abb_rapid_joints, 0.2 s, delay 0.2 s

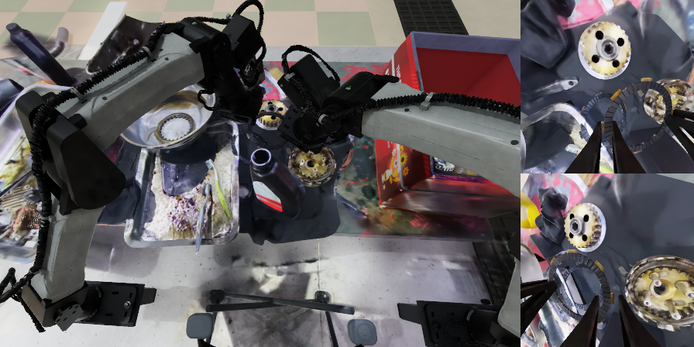R joints 46 127 107 -44 5 70, 383 -25 96, 37 26 -89, -35 -85 -39, 25. L joints -35 140 134 -69 8 -16, 425 79 101, 13 -26 -96, -36 -91 19, 13. Camera 61 19 572, 42 5 -91, 5 -100 -3
T_ROB_R: MoveAbsJ [46.0,126.8,106.7,-43.5,4.9,69.9], vmax, fine, tool0;
T_ROB_R: g_MoveTo 25.2;
T_ROB_L: MoveAbsJ [-34.7,139.9,134.1,-69.3,7.8,-15.7], vmax, fine, tool0;
T_ROB_L: g_MoveTo 13.4;

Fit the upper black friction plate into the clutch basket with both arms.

T_ROB_R: MoveAbsJ [45.5,125.8,104.3,-40.9,3.6,69.9], vmax, fine, tool0;
T_ROB_L: g_MoveTo 7.0;
